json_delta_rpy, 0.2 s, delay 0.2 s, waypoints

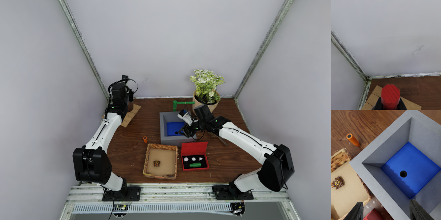R 304 -44 195, 33 57 -75, 77 -63 -14, 61. L 499 304 347, 96 15 -25, 8 -96 -27, 17. Camera -121 62 873, 65 0 -76, -1 -100 -1

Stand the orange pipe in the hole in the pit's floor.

{"right": {"position": {"x": 1.2, "y": 120.0, "z": -10.0}, "rotation": {"roll": -7.1, "pitch": 0.9, "yaw": -3.3}}, "left": {"position": {"x": 0.3, "y": -0.3, "z": 0.0}, "rotation": {"roll": 0.0, "pitch": -0.3, "yaw": -0.2}, "grip": 0.00}}
